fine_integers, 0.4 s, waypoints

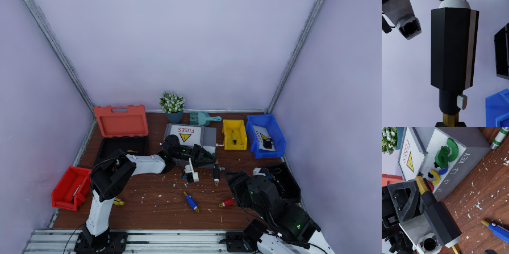R 158 -205 242, 73 39 -57, -44 -36 -82, 59. L 261 -156 210, -28 -96 6, 7 -8 -99, 10. Camera -117 -69 877, 64 1 -77, 0 -100 -1
15825,-20526,24213,-19966,10500,-6673,5922,26146,-15588,20985,-3872,-20263,21744,1043

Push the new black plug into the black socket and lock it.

19683,-22303,26745,-16584,12424,-6892,6582,32443,-17272,21826,1711,-20791,20609,0
